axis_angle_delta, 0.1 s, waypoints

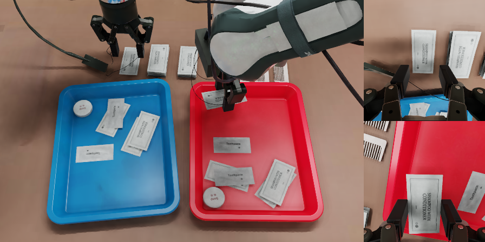R 443 -95 64, -1 0 -100, -97 -22 1, 46. L 584 133 55, 2 1 -100, -6 -100 -1, 49. Camera -3 -5 702, 51 1 -86, 0 -100 -1

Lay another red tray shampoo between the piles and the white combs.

right position: 6.0 0.0 0.0; rotation: -0.01 -0.02 1.00 27.6; gripper: 3.7
left position: -7.0 2.0 0.0; rotation: -0.33 0.64 -0.69 1.6; gripper: 4.8
